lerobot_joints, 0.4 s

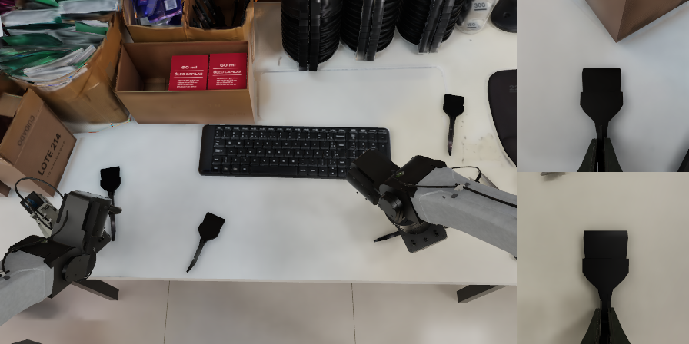R joints 40 110 68 -56 22 112, 267 -236 14, 13 -37 -92, -94 -34 0, 8. L joints -16 77 26 -21 -30 -57, 244 397 15, 40 41 -82, 72 -70 0, 8. Camera 14 3 864, 39 6 -92, 1 -100 -6
{"right_j1.pos": 40.4, "right_j2.pos": 110.1, "right_j3.pos": 67.5, "right_j4.pos": -55.9, "right_j5.pos": 21.7, "right_j6.pos": 111.8, "right_grip.pos": 9, "left_j1.pos": -16.3, "left_j2.pos": 76.9, "left_j3.pos": 26.1, "left_j4.pos": -21.1, "left_j5.pos": -30.5, "left_j6.pos": -57.5, "left_grip.pos": 8}

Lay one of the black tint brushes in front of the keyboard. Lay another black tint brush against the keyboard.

{"right_j1.pos": 40.5, "right_j2.pos": 104.4, "right_j3.pos": 67.4, "right_j4.pos": -56.2, "right_j5.pos": 21.6, "right_j6.pos": 111.6, "right_grip.pos": 0, "left_j1.pos": -16.5, "left_j2.pos": 71.0, "left_j3.pos": 26.6, "left_j4.pos": -21.9, "left_j5.pos": -30.5, "left_j6.pos": -57.9, "left_grip.pos": 0}
